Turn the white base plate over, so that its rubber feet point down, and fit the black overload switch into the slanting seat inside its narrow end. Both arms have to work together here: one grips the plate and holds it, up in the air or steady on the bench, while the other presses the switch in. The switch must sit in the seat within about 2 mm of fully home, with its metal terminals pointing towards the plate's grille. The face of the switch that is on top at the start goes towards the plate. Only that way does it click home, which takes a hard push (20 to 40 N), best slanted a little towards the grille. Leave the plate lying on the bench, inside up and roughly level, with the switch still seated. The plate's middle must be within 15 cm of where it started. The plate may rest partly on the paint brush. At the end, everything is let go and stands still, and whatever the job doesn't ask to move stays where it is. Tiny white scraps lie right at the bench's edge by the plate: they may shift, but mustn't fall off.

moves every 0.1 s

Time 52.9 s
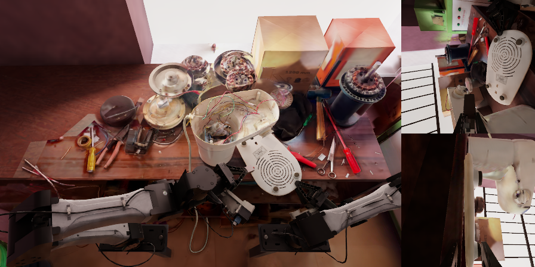C560 R579713318427493568495401485027 L526662310582535546470594482012

R498501501
hold
hold
hold
hold
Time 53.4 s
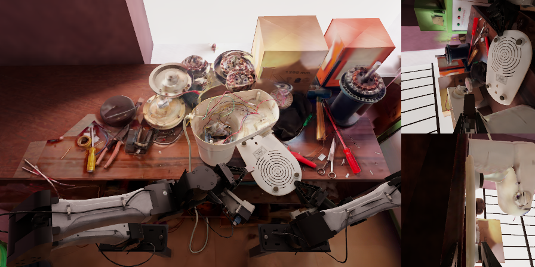C560 R579714318426493567495401484027 L526662310582535546470594482012

R501499500501501499473
R501497500501501499473
R501496500501501499493
R501495500501501499493
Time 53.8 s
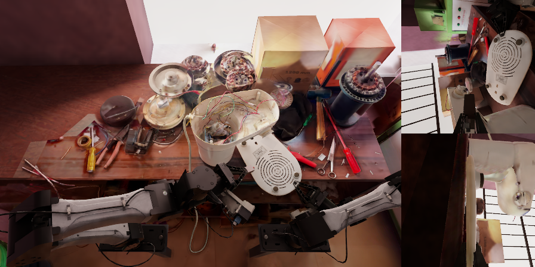C560 R579713318427493568494401484008 L526662310582535546470594482012

R501496500501501499493
R502496500
R502496500
R502496500
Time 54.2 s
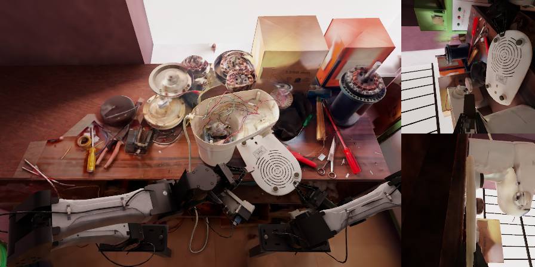C560 R578713318427493568494402484008 L526662310582535546470594482012

R502496500
R502497500
R501498500
hold
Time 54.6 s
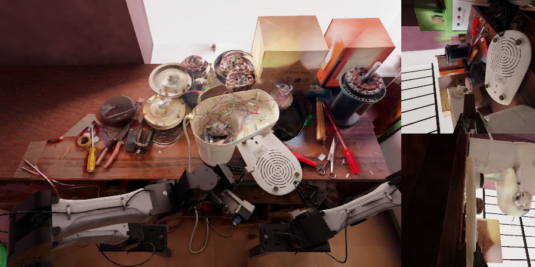C560 R579713319427494568493402483008 L526662310582535546470594482012

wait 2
R504488507
R508478515
R514473517505502493493
R517475514510503485493
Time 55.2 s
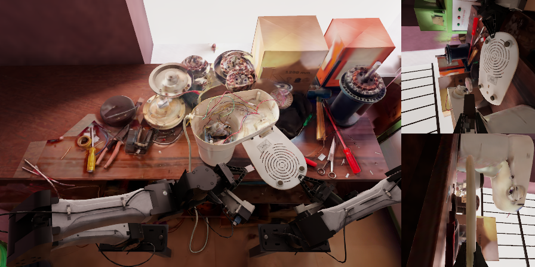C560 R582705322427494568491402481009 L526662310582535546470594482012

R520475508515507478493
R522474505517509474493
R524472502519512471493
R527472501520514469493
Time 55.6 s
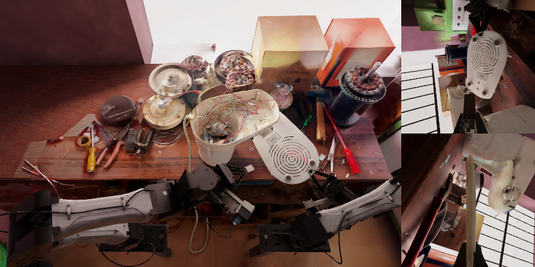C560 R588695323432502574462414467009 L526662310582535546470594482012

R526471500520515467493
R525471499521515466493
R521473498522515465493
R518475497523515463493
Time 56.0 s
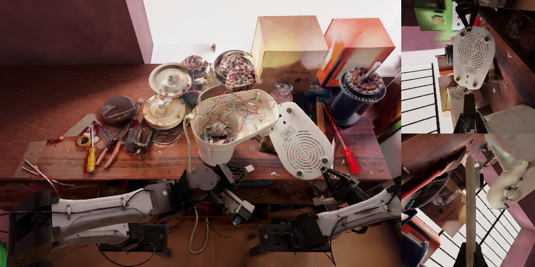C560 R594685321446508584430441460008 L526662310582535546470594482012

R512480497524514461493
R508483496524512458493
R507489496524511456493
R507493496525510454493
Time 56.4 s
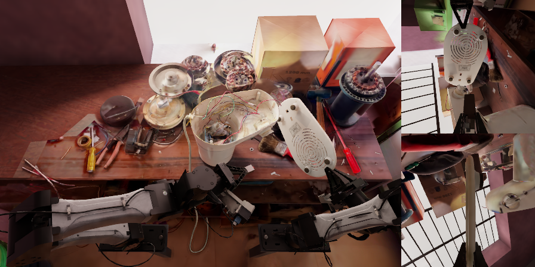C560 R593680318458507591410482460008 L526662310582535546470594482012

R511499497524509453493
R513504498524509451493
R517510498523509450493
R520516498522509450493
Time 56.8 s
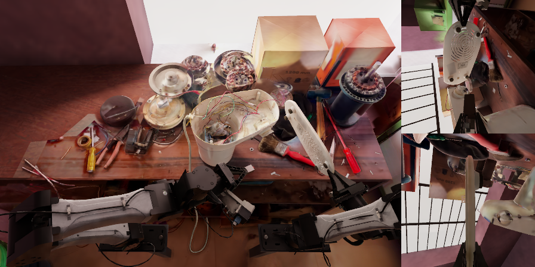C560 R594680316467504594411532468008 L526662310582535546470594482012

R521522498521508450493
R521526499520507448493
R519531500519506446493
R518533501519505444493
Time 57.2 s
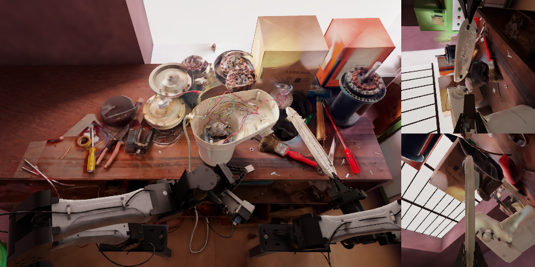C560 R598688316473499596434573482008 L526662310582535546470594482012

R511536505519503446493
R505538508519501446493
R494538516519497451493
R483537523518492454493
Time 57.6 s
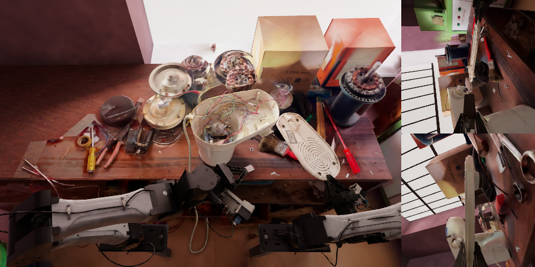C560 R598699319472495596472596497008 L526662310582535546470594482012

R485534518513494466493
R493530509509497476493
R500524503506500486493
R501521501503500492493
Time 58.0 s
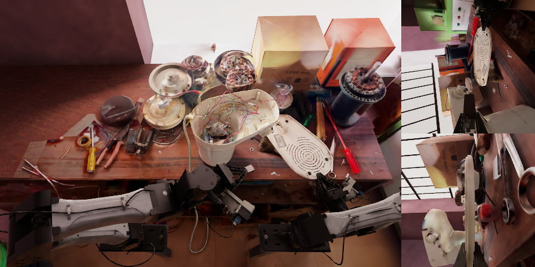C560 R596707322467495594494600504008 L526662310582535546470594482012

R499515500502500496493
R498510500
R498509500
R498508500
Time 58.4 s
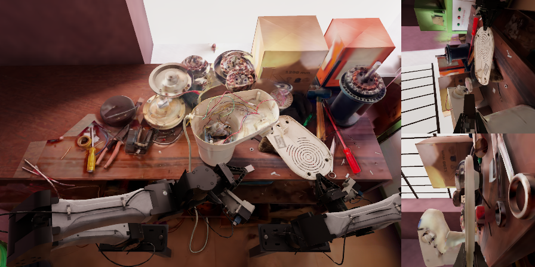C560 R596708323468495594497600505008 L526662310582535546470594482012

R498507500
R497507499
R497505499
R498503500
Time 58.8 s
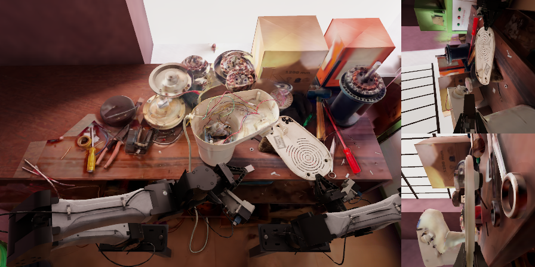C560 R596709323468494595496600505008 L526662310582535546470594482012

R498502500
R498502499
R498501499
R498501500
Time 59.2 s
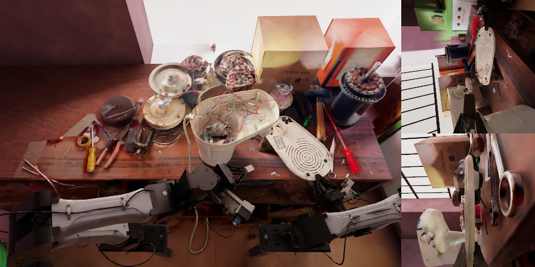C560 R596710322467494594496600505008 L526662310582535546470594482012

R498501500
hold
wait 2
R499500500500500499514
R499500500500500499513
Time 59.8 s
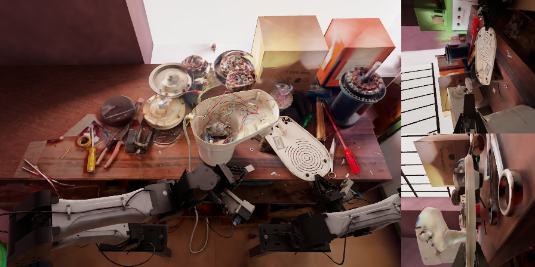C560 R595710322466494594498600506015 L526662310582535546470594482012

R501499500500500500510
R502499500
R502499501
R502499501
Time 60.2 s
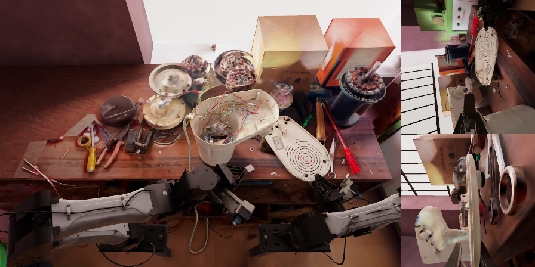C560 R595710322466494594498600506020 L526662310582535546470594482012

R505499495
R507500489
R507498482499498501500
R509494477498496502500
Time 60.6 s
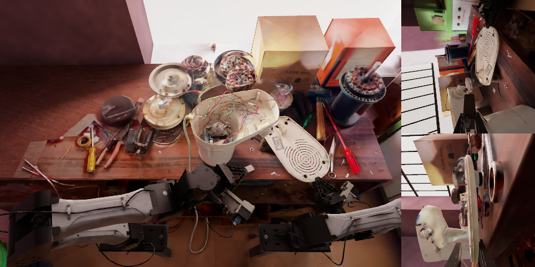C560 R596711319466494594497600505020 L526662310582535546470594482012

R502485481496488502500
R493480486493481503500
R486479490488475501500
R481480491484472501500
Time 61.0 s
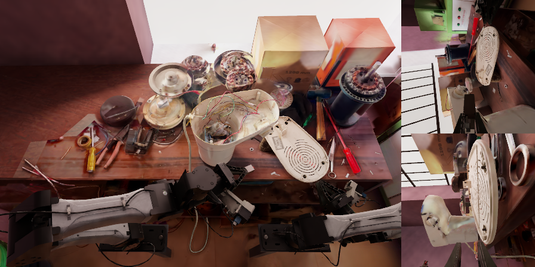C560 R595705315450500586496600498020 L526662310582535546470594482012

R478482492478470500500
R477485491474470498500
R476488492469471494500
R477490492465472490500
